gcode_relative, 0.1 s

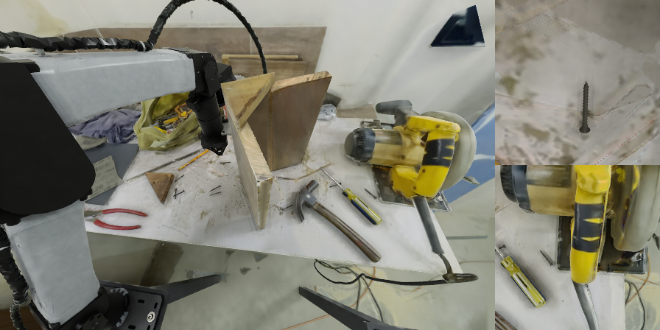R 279 -356 314, 46 1 -89, 0 -100 -1, 93. L 402 154 69, -1 0 -100, -97 -25 1, 17. Camera 112 12 457, 53 11 -84, 11 -99 -6

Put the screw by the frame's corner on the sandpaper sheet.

T2 G91 G1 X-0.1 Y-1.2 Z-9.9 A0.0 B-0.2 C-0.2 S17.8
